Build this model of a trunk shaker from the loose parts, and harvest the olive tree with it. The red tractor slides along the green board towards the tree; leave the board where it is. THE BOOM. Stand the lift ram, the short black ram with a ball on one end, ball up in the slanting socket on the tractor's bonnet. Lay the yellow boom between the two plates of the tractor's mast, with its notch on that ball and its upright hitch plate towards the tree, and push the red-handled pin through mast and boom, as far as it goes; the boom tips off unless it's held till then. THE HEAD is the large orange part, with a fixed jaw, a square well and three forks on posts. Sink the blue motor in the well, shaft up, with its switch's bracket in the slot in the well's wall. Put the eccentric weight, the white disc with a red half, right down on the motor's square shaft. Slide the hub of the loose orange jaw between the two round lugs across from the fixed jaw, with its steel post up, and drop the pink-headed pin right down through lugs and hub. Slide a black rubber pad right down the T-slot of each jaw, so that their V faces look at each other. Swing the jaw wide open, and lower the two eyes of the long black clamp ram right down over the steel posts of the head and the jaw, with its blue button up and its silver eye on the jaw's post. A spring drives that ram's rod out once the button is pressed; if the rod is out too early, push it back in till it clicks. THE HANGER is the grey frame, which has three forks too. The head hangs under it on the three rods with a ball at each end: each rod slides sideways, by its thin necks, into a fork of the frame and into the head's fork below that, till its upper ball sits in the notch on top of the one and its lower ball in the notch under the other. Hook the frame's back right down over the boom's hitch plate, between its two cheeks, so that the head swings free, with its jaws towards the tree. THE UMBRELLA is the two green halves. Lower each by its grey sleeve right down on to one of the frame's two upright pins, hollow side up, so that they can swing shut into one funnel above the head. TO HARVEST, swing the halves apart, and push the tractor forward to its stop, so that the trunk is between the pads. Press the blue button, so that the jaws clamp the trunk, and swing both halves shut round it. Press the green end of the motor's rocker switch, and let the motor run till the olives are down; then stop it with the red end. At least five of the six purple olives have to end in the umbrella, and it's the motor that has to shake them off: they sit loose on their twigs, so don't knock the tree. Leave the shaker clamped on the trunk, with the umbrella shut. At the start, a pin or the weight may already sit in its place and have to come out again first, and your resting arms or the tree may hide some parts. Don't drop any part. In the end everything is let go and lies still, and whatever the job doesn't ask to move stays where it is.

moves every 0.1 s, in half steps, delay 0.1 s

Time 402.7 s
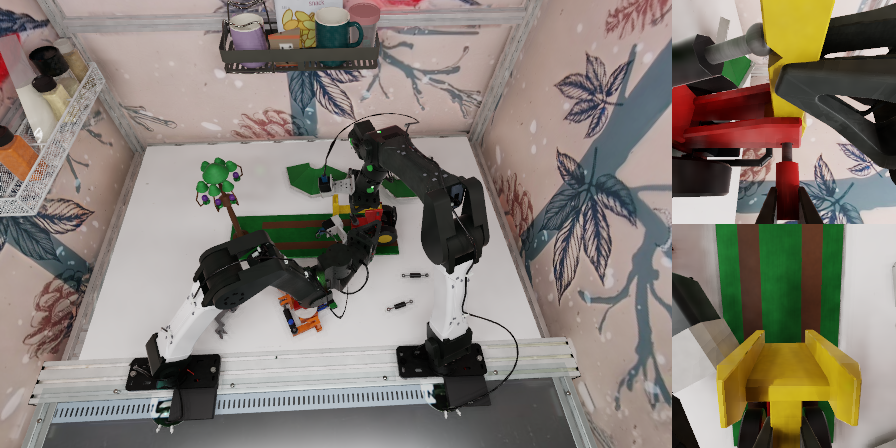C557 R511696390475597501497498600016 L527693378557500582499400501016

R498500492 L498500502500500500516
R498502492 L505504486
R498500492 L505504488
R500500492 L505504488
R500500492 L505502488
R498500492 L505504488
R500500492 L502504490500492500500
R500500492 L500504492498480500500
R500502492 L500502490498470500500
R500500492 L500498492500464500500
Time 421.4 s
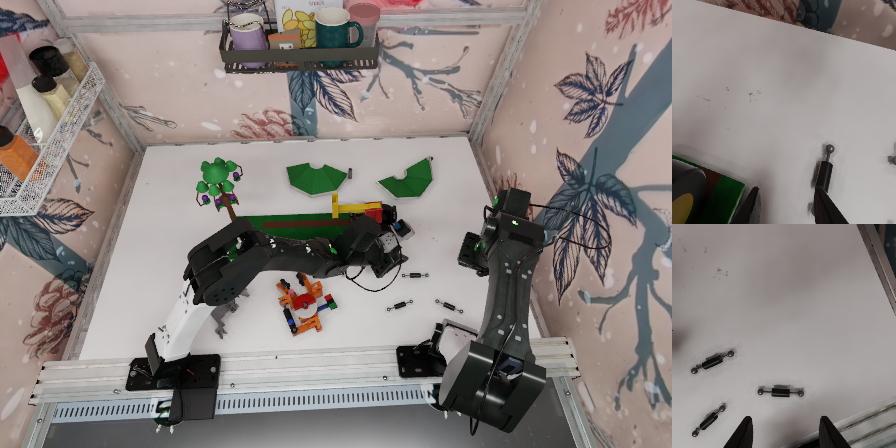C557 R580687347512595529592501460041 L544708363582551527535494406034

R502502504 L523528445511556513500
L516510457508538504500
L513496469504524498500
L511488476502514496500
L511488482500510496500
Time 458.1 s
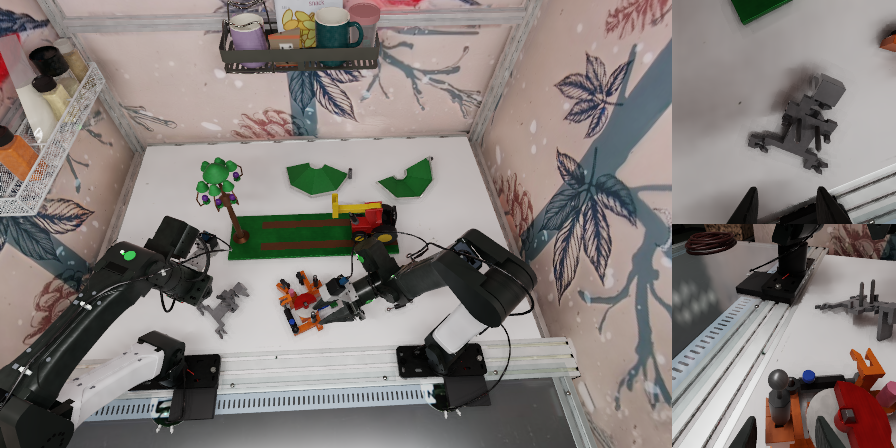C557 R489706323412532465463500593037 L425694331509597524593501464037

R542466508496504498500
R555472523483522483500 L516480499502504496500
R566486539471542473500 L532460499504508494500
R578502548460560462500 L570430501508518490500
R584514552452568456500 L598412500511522486500
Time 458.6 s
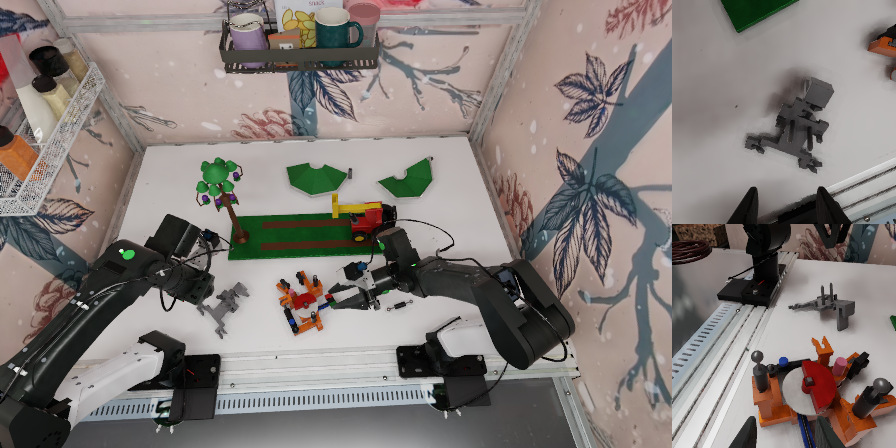C557 R499698332408535482482504598037 L430688331513595527591500458037

R586520550448574454500 L622420499513526483500
R590520550446578454500 L628436500513522483500
R596516546448580456500 L636456504513522481500
R602514543450582456500 L646460513517520479500
R609512535452584458500 L655468519521522475500
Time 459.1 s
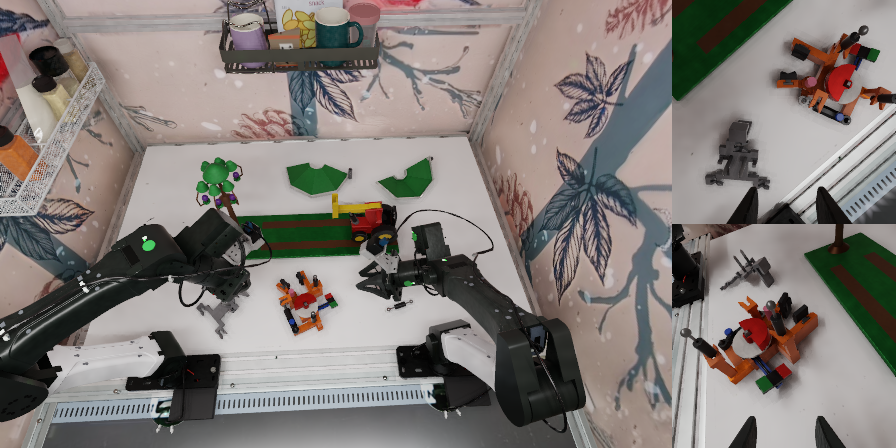C557 R516698344417554515533525591037 L456677329528592527577495437037

R613510529452584460500 L663472521523524471500
R617506521454586462500 L667484522525526471500
R621502515456588462500 L673488524525526469500
R626496506458588464500 L677496522526528467500
R630492500460590464500 L677500522526530467500
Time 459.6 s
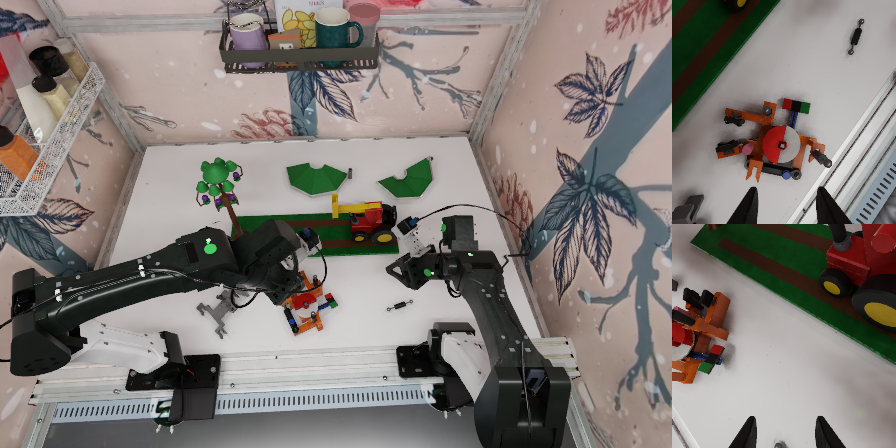C557 R537696351445574538578530555037 L486679330543586528563494423037

R634488494462590464500 L675512520528530467500
R637486488464590464500 L675518518526532467500
R639482484466592464500 L672534514526530467500
R641478482466592464500 L666542513524530467500
R629480482469584469500 L654556509521528469500
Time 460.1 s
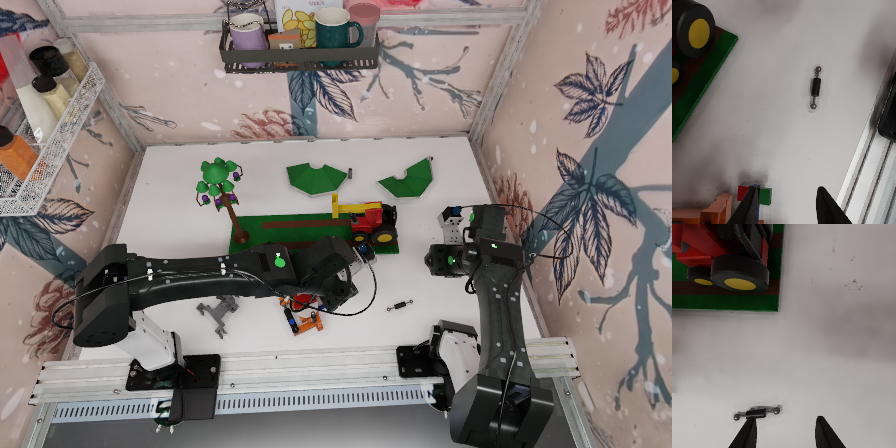C557 R562690352484588544598517501037 L514692332555579527548497412037

R619484481471576471500 L646566509519526469500
R595490480477560477500 L622564505515520471500
R577490483483546479500 L602558503513516475500
R551492486489530485500 L580532502511512476500
R533492489493520488500 L568516501509510478500
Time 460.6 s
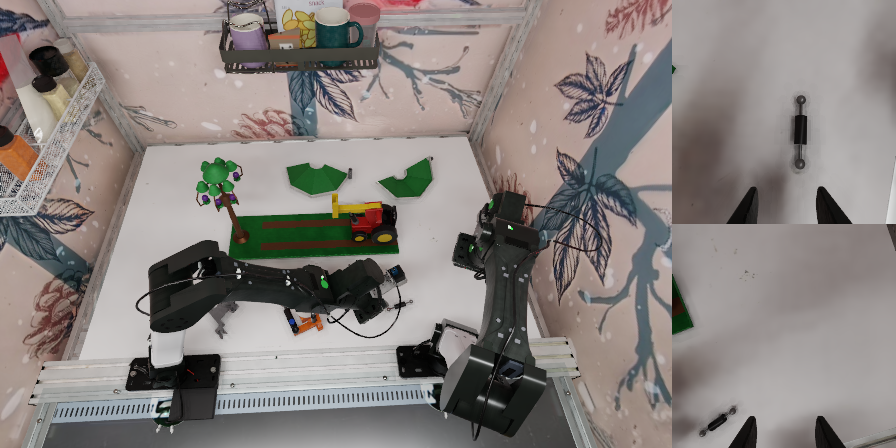C557 R577689350506594534595505468037 L530711333561574526540499408037

R520492493494514492500 L550494500507508480500
R516494495496510492500 L538484498507508482500
R516494497496508494500 L528482497505506486500
R516494497496508494500 L524488495504506490500
R512494499498506496500 L520492493502506492500
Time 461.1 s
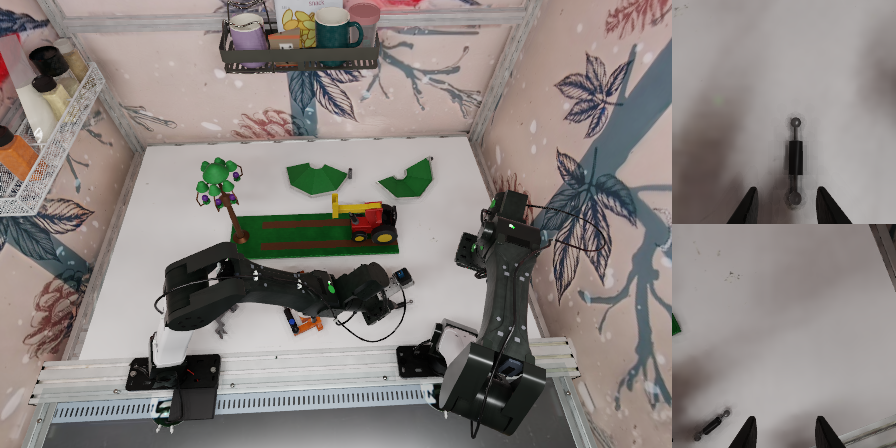C557 R579688349510594532593503463037 L535713334566570527539499408037

R508496498 L518492493502506492500
R504500498 L516494495502506494500
L510496496
L506500498
hold
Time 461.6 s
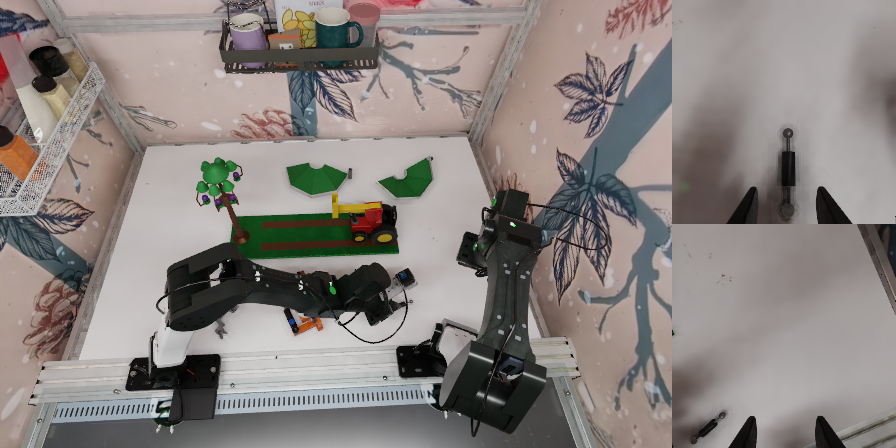C557 R580688349512594531592501461037 L537712333569567526536499407037

hold
hold
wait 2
L504514502
L510528502500500504500
L510528502
